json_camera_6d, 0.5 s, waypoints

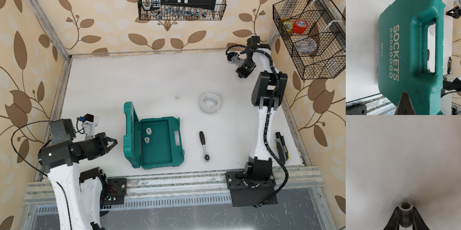R 374 -219 1152, 0 26 97, 65 -73 20, 16. L -212 99 766, 55 -9 83, 75 -39 -54, 0. Camera 917, 0 -49 -87
{"right": {"position": [0.374, -0.219, 1.152], "rotation": [-0.760, -0.628, 0.169, 0.650, -0.734, 0.196], "gripper": 0.016}, "left": {"position": [-0.212, 0.099, 0.766], "rotation": [-0.370, -0.917, 0.150, 0.747, -0.389, -0.539], "gripper": 0.000}}

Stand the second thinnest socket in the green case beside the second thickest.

{"right": {"position": [0.365, -0.212, 1.106], "rotation": [-0.799, -0.573, 0.183, 0.601, -0.768, 0.220], "gripper": 0.011}, "left": {"position": [-0.212, 0.099, 0.766], "rotation": [-0.370, -0.917, 0.148, 0.747, -0.389, -0.540], "gripper": 0.000}}
